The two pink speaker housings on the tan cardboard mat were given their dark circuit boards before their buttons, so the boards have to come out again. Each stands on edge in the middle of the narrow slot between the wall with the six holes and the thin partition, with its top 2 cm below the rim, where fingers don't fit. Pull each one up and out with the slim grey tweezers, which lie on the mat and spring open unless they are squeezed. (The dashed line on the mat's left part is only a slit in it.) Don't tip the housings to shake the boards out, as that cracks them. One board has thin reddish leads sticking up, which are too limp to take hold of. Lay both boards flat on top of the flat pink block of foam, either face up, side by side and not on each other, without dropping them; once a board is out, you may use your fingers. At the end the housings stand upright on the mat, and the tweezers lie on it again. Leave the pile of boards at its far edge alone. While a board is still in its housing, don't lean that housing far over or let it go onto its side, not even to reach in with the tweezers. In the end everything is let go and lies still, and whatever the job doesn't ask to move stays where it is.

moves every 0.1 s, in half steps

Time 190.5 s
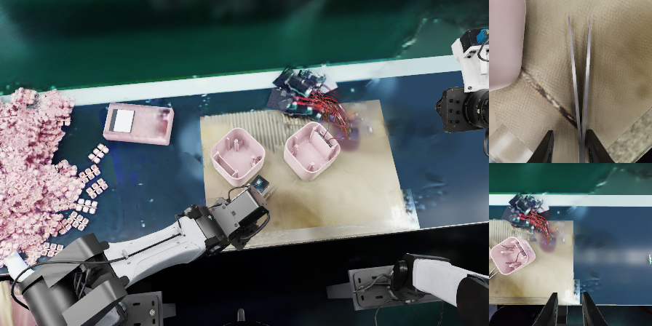C572 R585666331494588547599500512026 L496738295522593530578502437033

L496460475503500492500
L510464491506498489500
L513466496506498489500
L513468494506498489500
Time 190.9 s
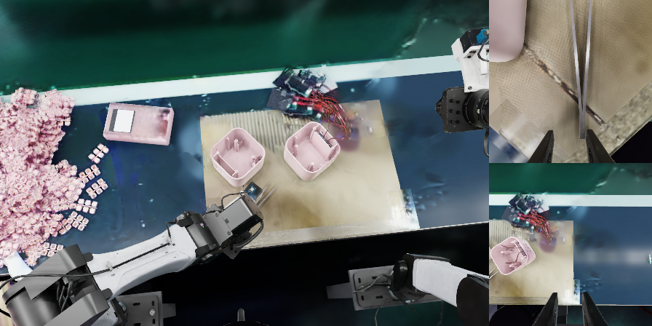C572 R585666331494588547599500512026 L493736291520594529578502437033

L515466494506500489500
L517464497508500487500
L516464499508500487500
L515466496508500487500
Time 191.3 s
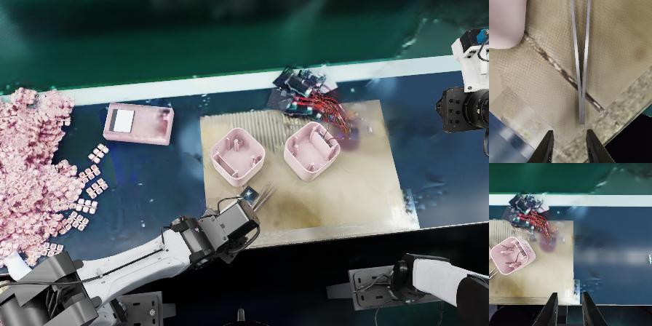C572 R585666331494588547599500512026 L491735289520594528578502437033

L516466499508498487500
L520468503508498487500
L525470508508498487500
L527472511508500487500
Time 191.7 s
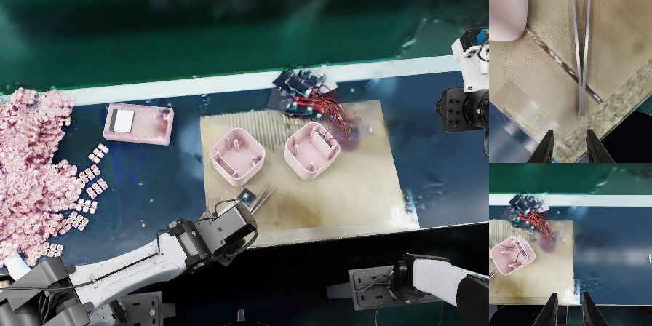C572 R585666331494588547599500512026 L490735287520594528578502437033

L527472511508500487500
L527472511508500487500
L527474511508500487500
L522480512506500489500
L520484512505500493500
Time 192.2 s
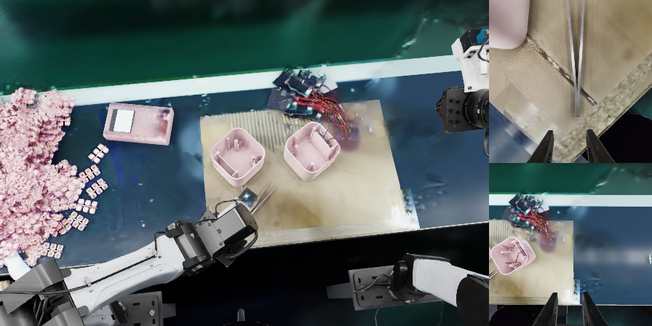C572 R585666331494588547599500512026 L491733288523592530578501437033

L515488509503500494500
L513490506
L508494503
L504498501
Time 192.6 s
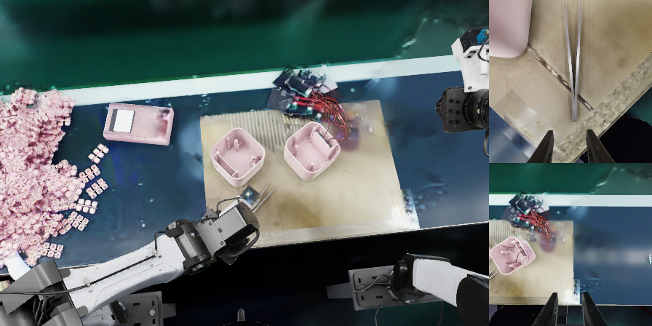C572 R585666331494588547599500512026 L493731289525592532578500438033

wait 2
L504508501
L508514501500498500500
L510522504
L510530504
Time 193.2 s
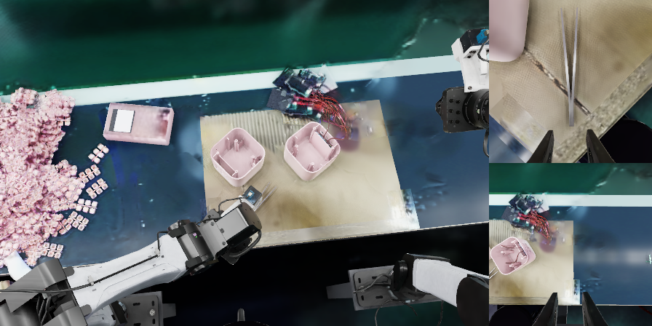C572 R585666331494588547599500512026 L495732289526591532578500438033

L505530505
L503526505
L500526502
L498528502
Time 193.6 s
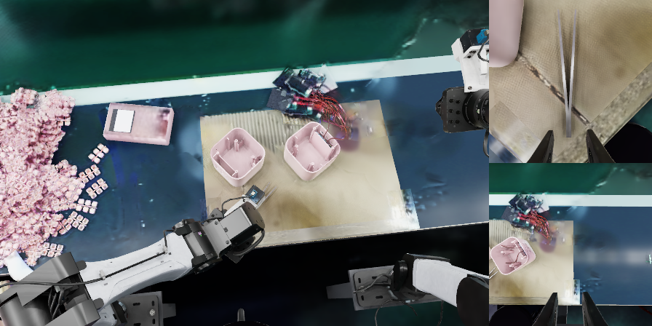C572 R585666331494588547599500512026 L496734290527591533579499438033

L494532501
L492534499497498506500
L489530496497498506500
L485526495497498506500
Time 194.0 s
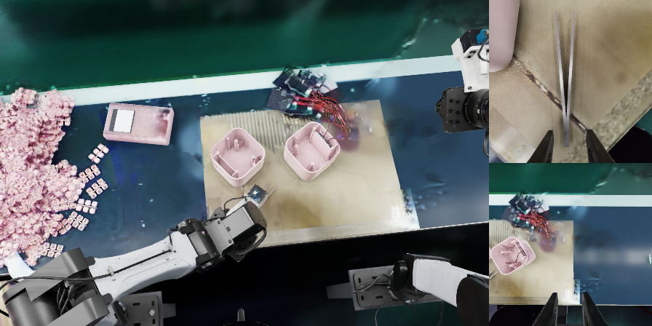C572 R585666331494588547599500512026 L498736291527590533579499438033

L485522495497498506500
L483522493497498508500
L481524493497498508500
L481524493497498508500
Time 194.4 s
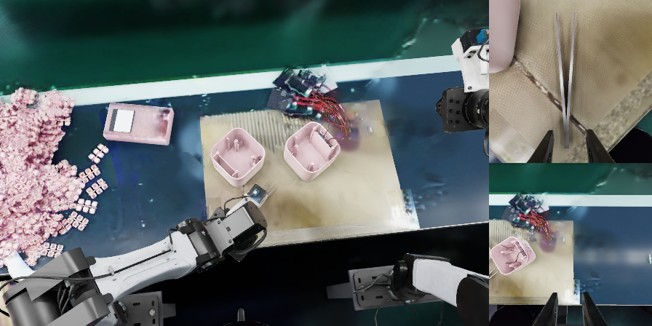C572 R585666331494588547599500512026 L497736291527590533579499439033

L483522493497500508500
L489514494497500506500
L494506497
L496502499
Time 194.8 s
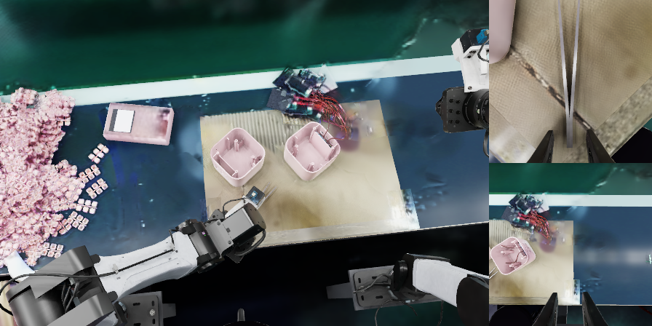C572 R585666331494588547599500512026 L496738290525591532579500439033

L496502499
L496502499
L496502497
L496502497
hold
L496502497
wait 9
L498502498500500502495
L498502498500500502495
L498502498500500502494
L500502498498500500494
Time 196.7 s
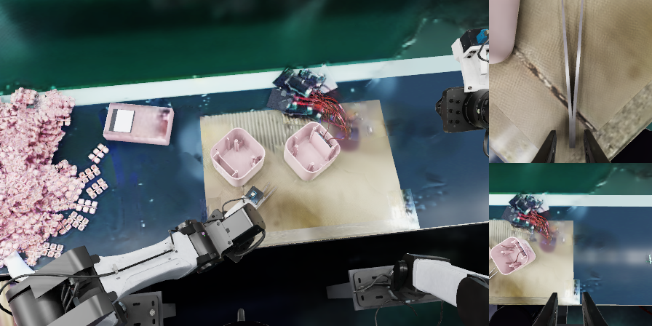C572 R585666331494588547599500512026 L495738291524591534580501439027

L501502496498500500494
L503502496496502499494
L503500496496502499494
L503500496496502499494
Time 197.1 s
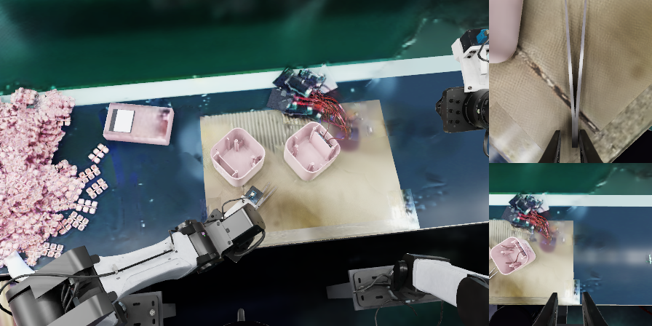C572 R585666331494588547599500512026 L495738291523591534580502440019

L505500495496502497494
L505500495496502497494
L505500495496502497494
L505500495496502497495
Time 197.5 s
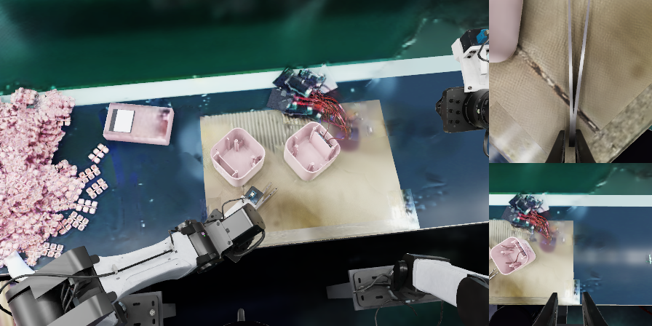C572 R585666331494588547599500512026 L495738291523591534580502440010

L505500497496502497495
L505500497498502498495
L505502497498502498495
L505502497498502498495
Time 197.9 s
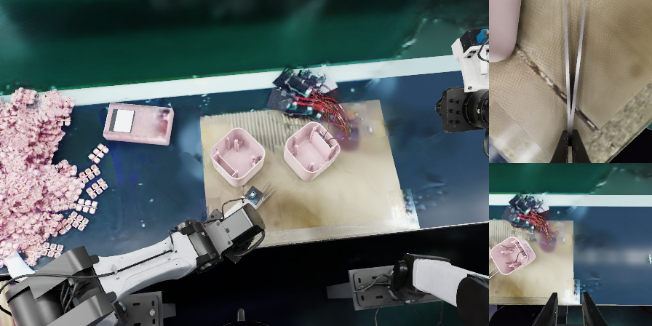C572 R585666331494588547599500512026 L495738290524591533579502439006

L504502499498500498495
L504500499498500498495
L504500499498500498507
L504500499
L504500499
L504500499
L505500497
L505502497
L504502499
hold
L503488496
L501474494
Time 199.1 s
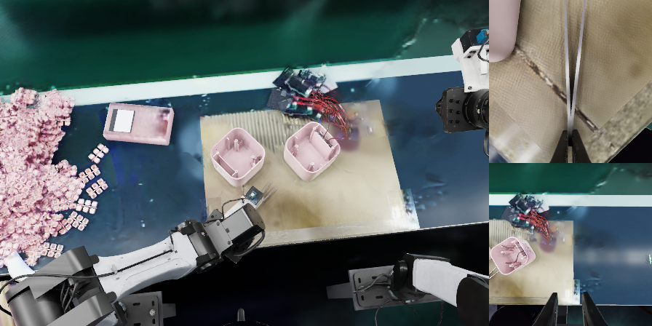C572 R585666331494588547599500512026 L495738290524592533579501439006

L499460492498496489500
L499444496501490482500
L507440507503480468500
L514442515505472458500
